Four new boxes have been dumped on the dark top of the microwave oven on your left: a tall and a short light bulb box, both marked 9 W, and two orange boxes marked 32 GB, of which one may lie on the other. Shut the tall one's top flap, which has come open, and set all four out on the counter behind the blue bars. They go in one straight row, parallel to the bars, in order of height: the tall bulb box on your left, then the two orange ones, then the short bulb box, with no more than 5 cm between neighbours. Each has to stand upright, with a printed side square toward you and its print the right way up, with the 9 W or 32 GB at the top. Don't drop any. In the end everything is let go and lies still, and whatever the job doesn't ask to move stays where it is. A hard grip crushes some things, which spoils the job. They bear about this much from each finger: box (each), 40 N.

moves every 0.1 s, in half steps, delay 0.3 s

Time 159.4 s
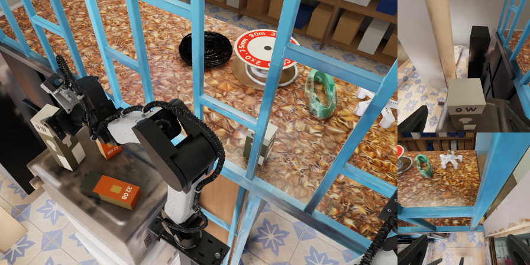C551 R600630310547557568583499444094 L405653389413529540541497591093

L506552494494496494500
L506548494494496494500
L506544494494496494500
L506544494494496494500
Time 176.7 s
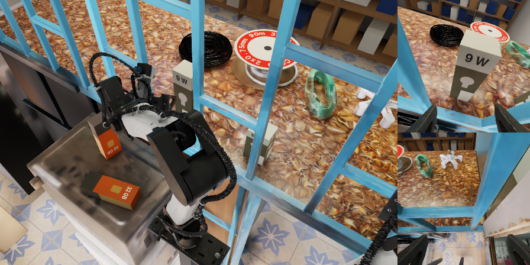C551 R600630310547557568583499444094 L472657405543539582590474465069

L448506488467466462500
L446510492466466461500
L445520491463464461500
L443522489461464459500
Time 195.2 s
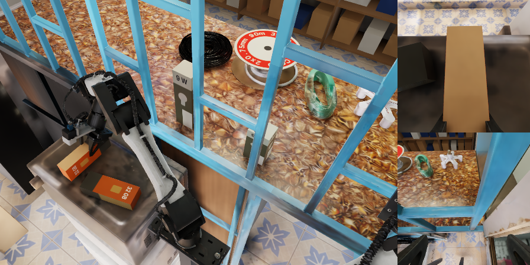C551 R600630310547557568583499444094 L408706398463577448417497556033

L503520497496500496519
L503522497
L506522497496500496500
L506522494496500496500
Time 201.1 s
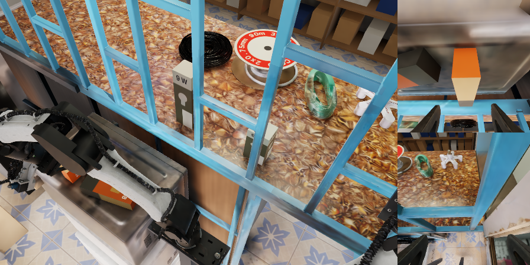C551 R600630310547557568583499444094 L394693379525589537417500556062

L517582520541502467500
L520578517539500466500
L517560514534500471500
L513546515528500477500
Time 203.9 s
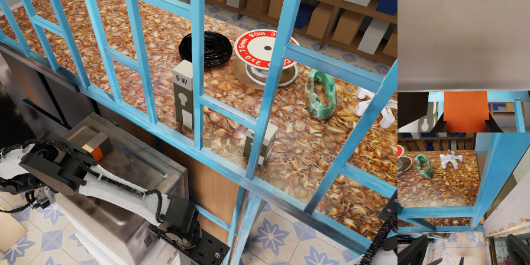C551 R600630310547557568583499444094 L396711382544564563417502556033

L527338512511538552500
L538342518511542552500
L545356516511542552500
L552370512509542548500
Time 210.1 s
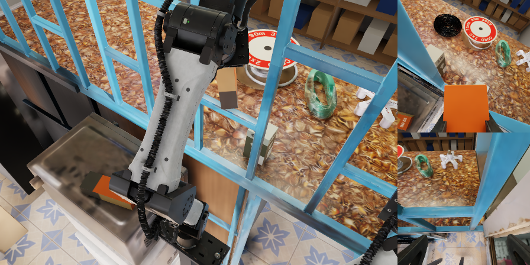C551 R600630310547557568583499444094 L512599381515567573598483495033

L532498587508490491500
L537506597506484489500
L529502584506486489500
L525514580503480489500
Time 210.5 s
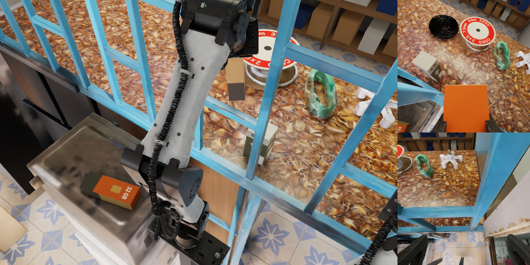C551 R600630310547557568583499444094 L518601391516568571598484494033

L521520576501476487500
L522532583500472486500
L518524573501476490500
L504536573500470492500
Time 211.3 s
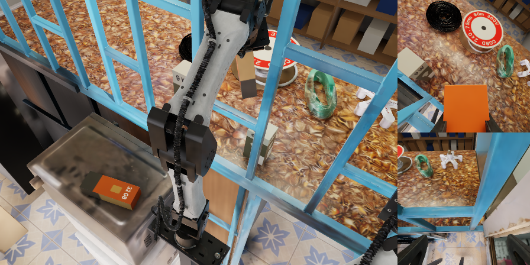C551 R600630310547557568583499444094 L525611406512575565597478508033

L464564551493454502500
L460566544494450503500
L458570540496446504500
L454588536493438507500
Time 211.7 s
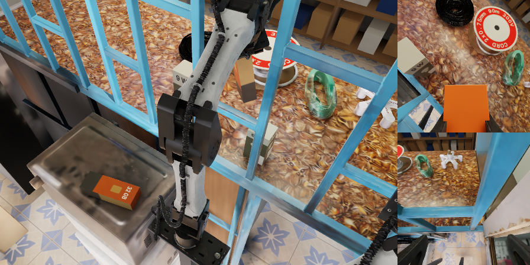C551 R600630310547557568583499444094 L525621412502580560594478527033

L452600535493436510500
L452602529496434513500
L452596523499434516500
L452592520504436518500
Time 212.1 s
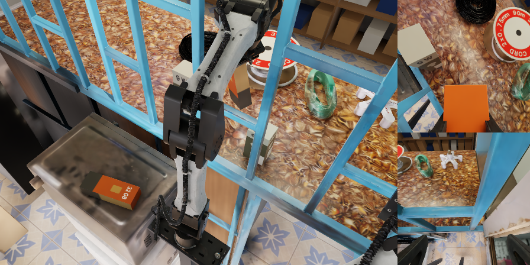C551 R600630310547557568583499444094 L522631415489584554586480547033

L454594519507438524500
L456592510506450528500
L461584509507460530500
L463566506509470528500
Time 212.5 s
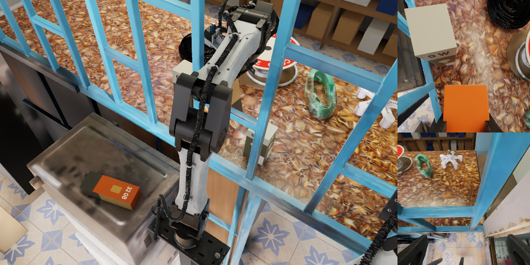C551 R600630310547557568583499444094 L517644417472585544570487570033

L466554506509478525500
L470546507507484521500
L473544507506488520500
L475542509503490520500
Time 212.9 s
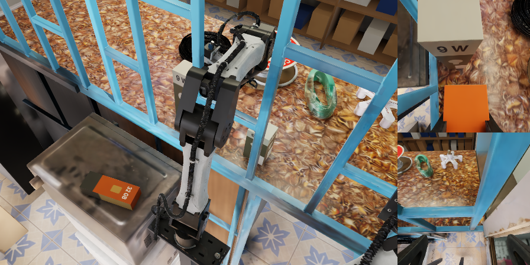C551 R600630310547557568583499444094 L515656417458582539559492580033

L476536507502492518500
L479534505500494517500
L477534500497494517500
L477536497497496517500
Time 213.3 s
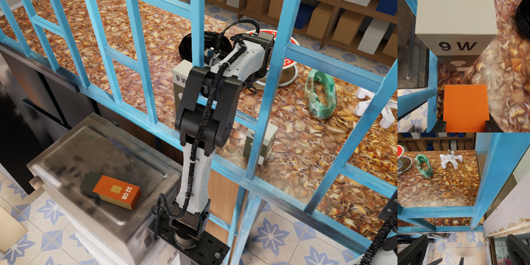C551 R600630310547557568583499444094 L514660417455580539556492582033

L476536496495496517500
L476534496495496517500
L477526497497496517500
L479524499497496517500
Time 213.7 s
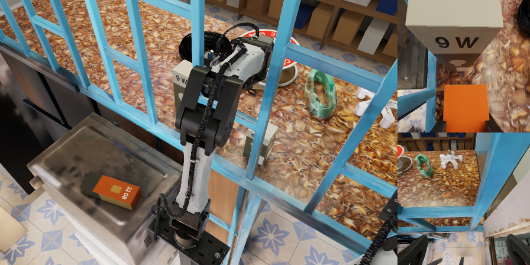C551 R600630310547557568583499444094 L514663417454580539556492582033

L477524497497496517500
L479520499497496517500
L479520499497496517500
L482516499497496514500
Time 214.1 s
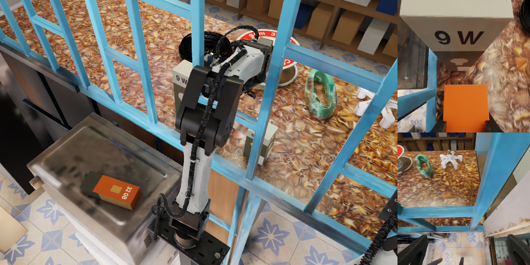C551 R600630310547557568583499444094 L514664417454580538556492583033

L484510499499496510500
L489502500500498506500
L494498500
hold
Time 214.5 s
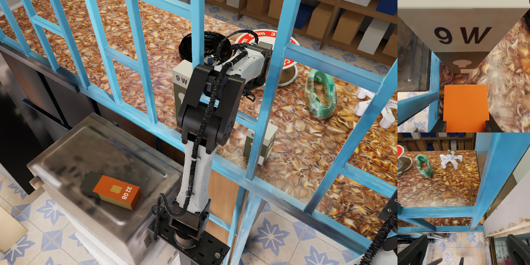C551 R600630310547557568583499444094 L512667416450578537556497583033

hold
hold
hold
L501506501497500500500
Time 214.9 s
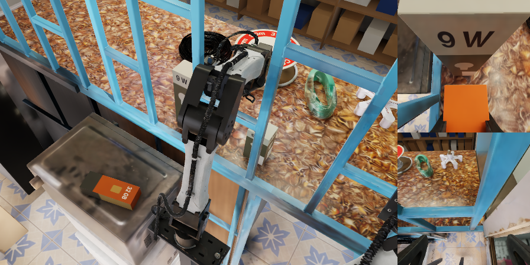C551 R600630310547557568583499444094 L511667417448577537555497583033

L501512504
L503514506496500501500
L503512506
L504506504499500501525
L504506504499500499525
L504506504499500499516
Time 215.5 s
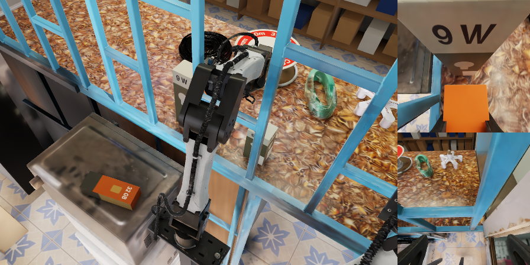C551 R600630310547557568583499444094 L511668417447577536555499583033

L504502504
L504502504
L504502504
L504488499
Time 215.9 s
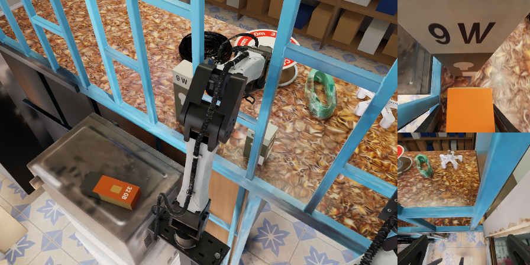C551 R600630310547557568583499444094 L511669417447577536555500583057

L504476493
L510454493503506494500
L514436491504510493500
L524414507506524489500
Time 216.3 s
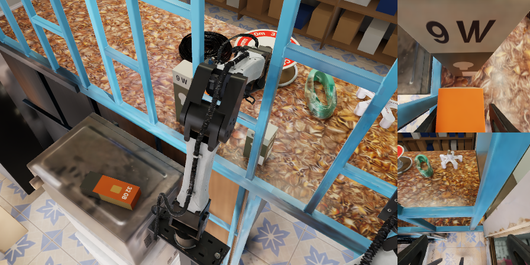C551 R600630310547557568583499444094 L511669417447577536555500583057

L533396524505540486500
L536394526504552484500
L534406522501560487500
L534422508498564490500
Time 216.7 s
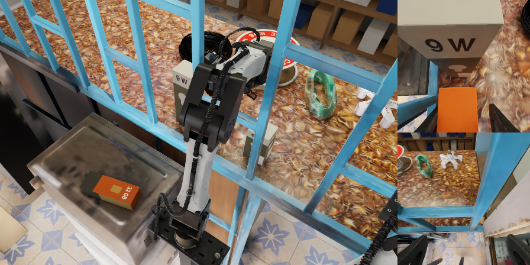C551 R600630310547557568583499444094 L513664419449577540558496581057

L533430504498564490500
L535432498501566490500
L538434492503566491500
L539440485504568493500
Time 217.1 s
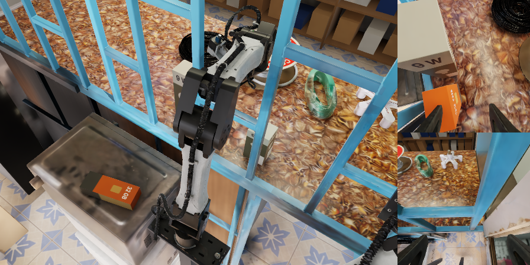C551 R600630310547557568583499444094 L517653421463579549576496565057

L538450478503568494500
L536458474501568496500
L535458473503568494500
L534460466503566497500
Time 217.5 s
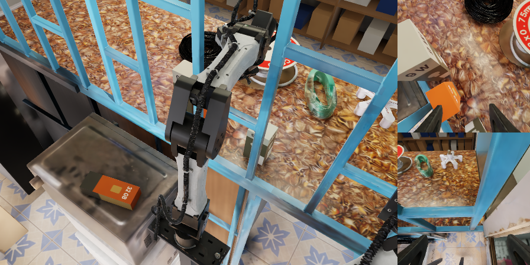C551 R600630310547557568583499444094 L520646419479580556591495541057

L532460459503566500500
L526462439501564504500
L519466421500560508500
L500472405499548510500
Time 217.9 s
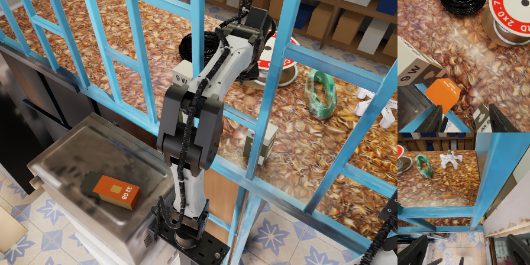C551 R600630310547557568583499444094 L522643415494582557599497515057

L486476397496536510500
L477482394494528509500
L485488413494522506500
L478492414494514500500
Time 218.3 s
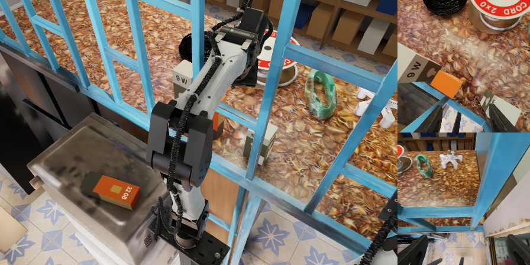C551 R600630310547557568583499444094 L521639406501582558600503494057

L473492415494508497500
L469492414496504496500
L474490427497502494500
L478494437498500493531
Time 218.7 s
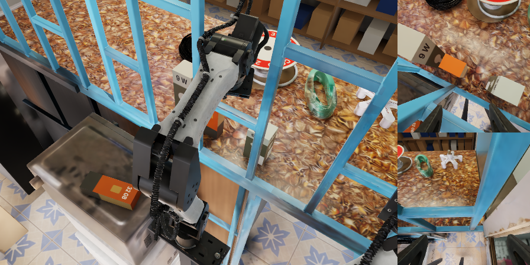C551 R600630310547557568583499444094 L516636395501582557599506488057

L480500447497498494531
L482502452498498493517
L484498456500498494500
L487498462500498494500
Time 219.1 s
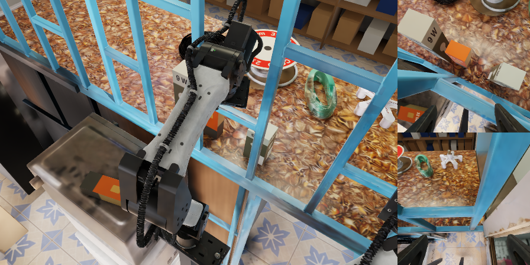C551 R600630310547557568583499444094 L512635385501583556599506489079

L487498468
L488500469500498494500
L487500470
L485498469503498494500
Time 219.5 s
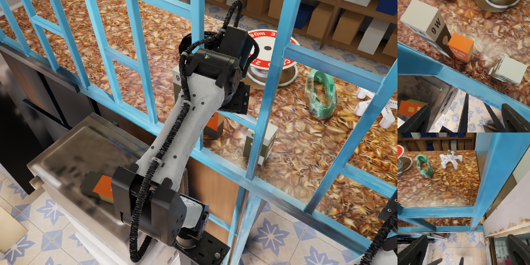C551 R600630310547557568583499444094 L510634381501583556599505490087

L488498475503498494500
L493500479
L496500484
L496502487
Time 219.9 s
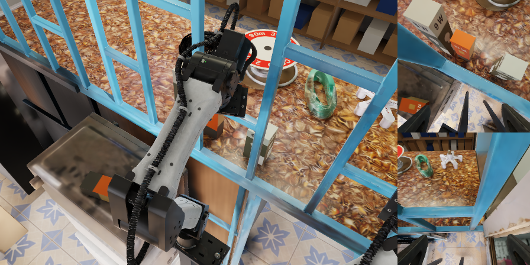C551 R600630310547557568583499444094 L508634378501582557599505491087

L496500487
L496500487
L500498489
L503500491
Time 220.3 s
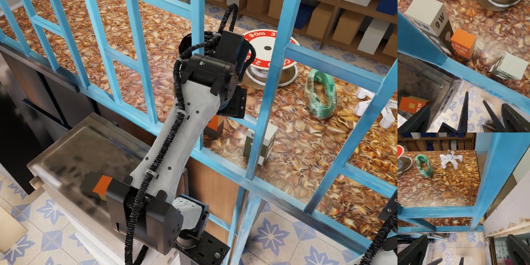C551 R600630310547557568583499444094 L508634378501582557600505492087

L504502496
L506502497
L506502500
L504500499
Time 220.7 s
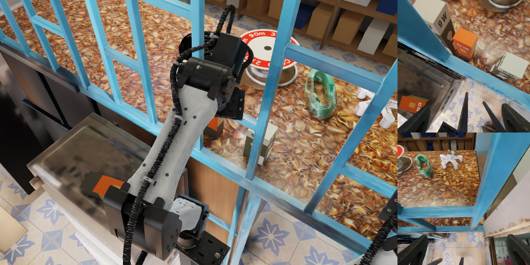C551 R600630310547557568583499444094 L507634376501582558600504492087

hold
hold
hold
hold
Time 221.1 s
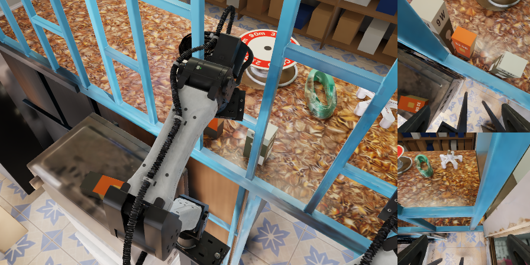C551 R600630310547557568583499444094 L507634376502582557600503492087

L481508488496490501500
L463516472490482504500
L450518465492476503500
L446514464494474503500
L436518488499468501500
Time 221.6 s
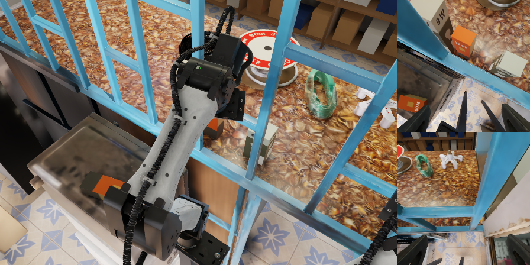C551 R600630310547557568583499444094 L507635375501583556600503493087

L427524512500460503500
L421536529501458504500
L428536542507462504500
L438530549513470504500
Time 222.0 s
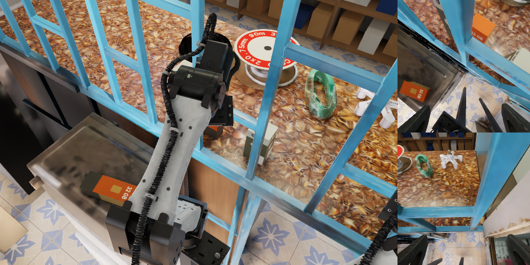C551 R600630310547557568583499444094 L500636371496584554600502505087

L440528550516472504500
L436530549516472504500
L431536545514470505500
L428538542516470507500
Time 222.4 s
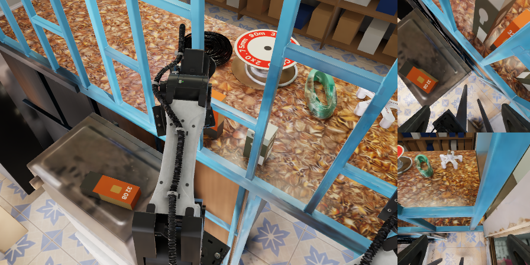C551 R600630310547557568583499444094 L487645373481586547595503531087

L427538538517472508500
L424540535516470510500
L445520533516480510500
L444520529516480510500
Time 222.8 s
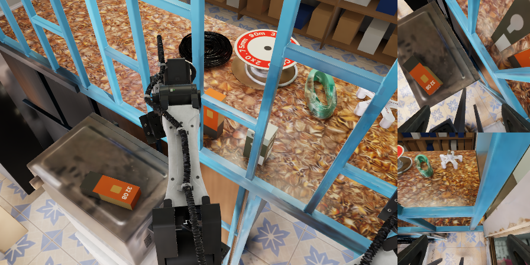C551 R600630310547557568583499444094 L477654376472585545587503549087

L435526523517476511500
L420540514516468513500
L439524516514476511500
L438520515516476513500
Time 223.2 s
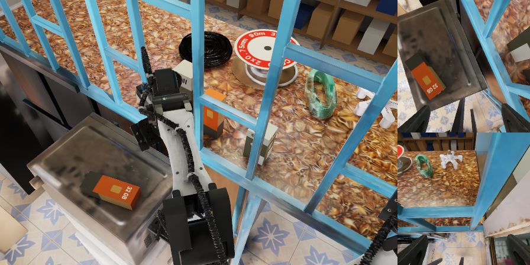C551 R600630310547557568583499444094 L470661377466584543580502560087

L432522512519472512500
L419538502517466514500
L417544497517464514500
L417540497519464515500
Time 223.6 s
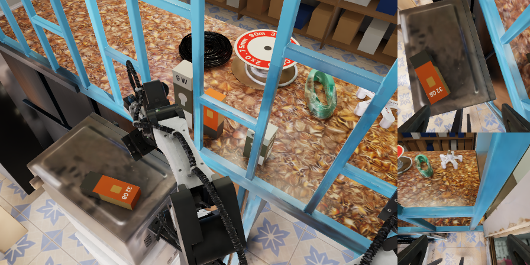C551 R600630310547557568583499444094 L462669376460582540572501570087

L415534495520464517500
L423536490516466515500
L432536484511468514500
L442534482509472511500
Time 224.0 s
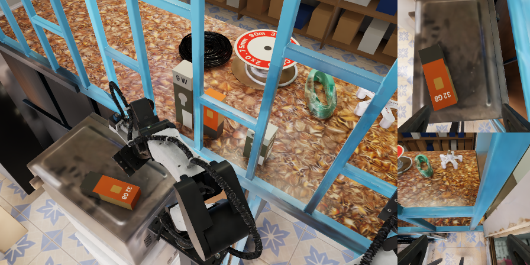C551 R600630310547557568583499444094 L453680372453581534558499582087

L449528484506476511500
L459510493506484511500
L463506495504486513500
L467506493504488513500
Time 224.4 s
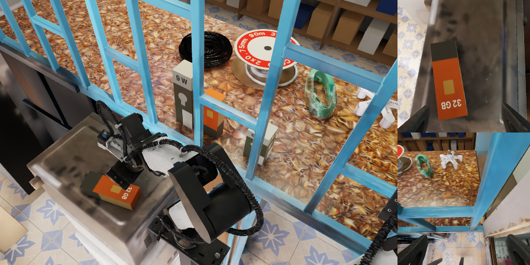C551 R600630310547557568583499444094 L446689368448581527544498590087

L469512489502486510500
L473512488500488508500
L472506492502488510500
L474504492502490510500
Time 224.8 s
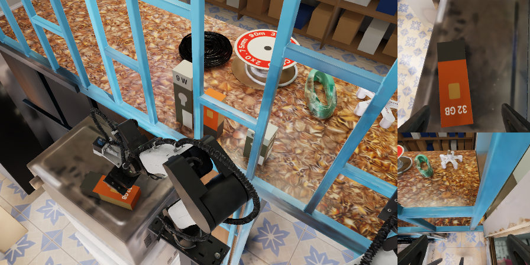C551 R600630310547557568583499444094 L444693366446581525539497592087

L476506490500490508500
L476506490500490508500
L477506492500490508500
L480502495500492508500
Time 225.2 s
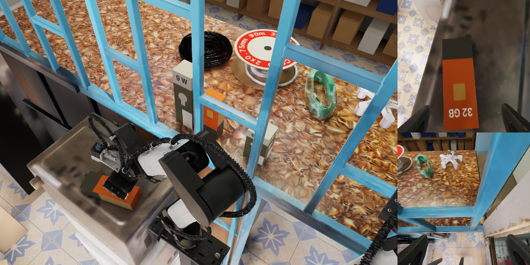C551 R600630310547557568583499444094 L442695364446581523535498594087

L482496499502494510500
L480492500502496510500
L483494500500496508500
L483494500500496508500
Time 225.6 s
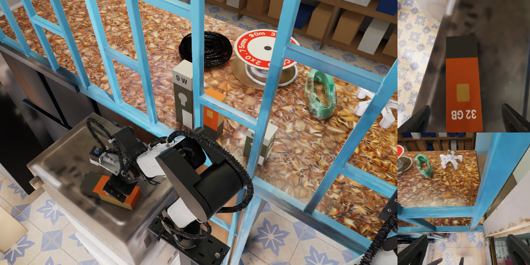C551 R600630310547557568583499444094 L442697363446581521533498594087

L484494502500496508500
L486494500500496508500
L490496499500498506500
L496498499
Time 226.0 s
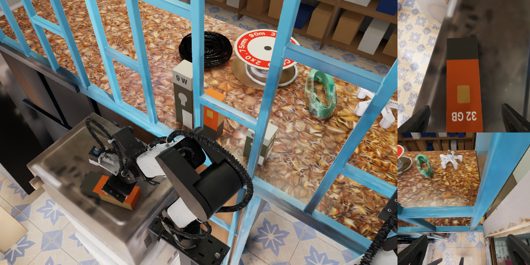C551 R600630310547557568583499444094 L441697363444580521532498595087

hold
hold
hold
hold
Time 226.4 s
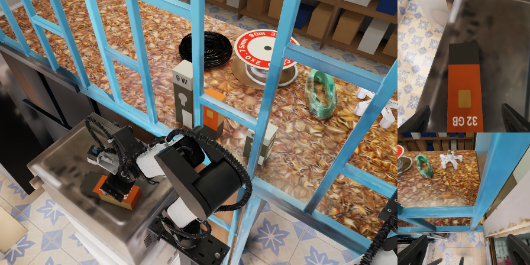C551 R600630310547557568583499444094 L439696363442579521531498595087

L489498509504500507500
L475494517509502514500
L462490525512502520500
L452482532514502525500
L447492535516502530500
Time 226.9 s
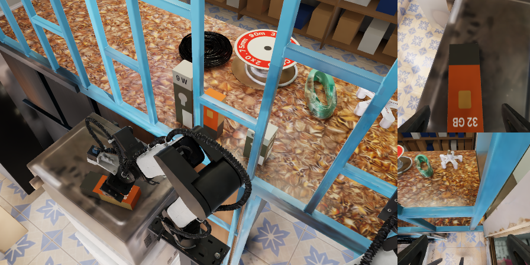C551 R600630310547557568583499444094 L439696363441578521531498595087

L444504532516502530500
L444518526513502530500
L444516526513502530500
L449516526513502527500
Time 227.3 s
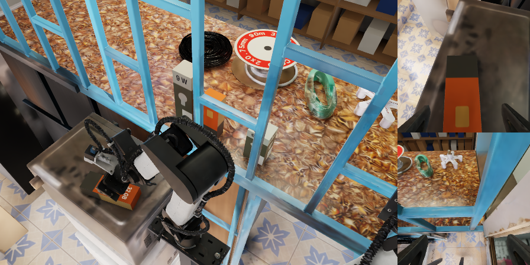C551 R600630310547557568583499444094 L435698366436573524531496595087

L455516523512502522500
L461510520510502521500
L465506519509502520500
L472500517507502515500
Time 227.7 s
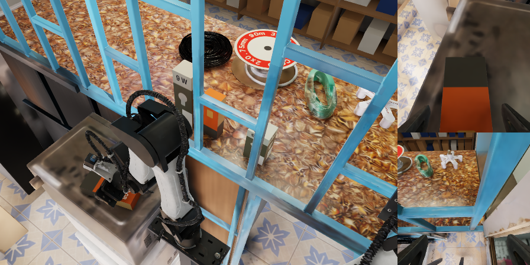C551 R600630310547557568583499444094 L429709366431569524530498595087

L479500513504502510500
L482496510502500507500
L487500507500502503500
L489498509500502503495
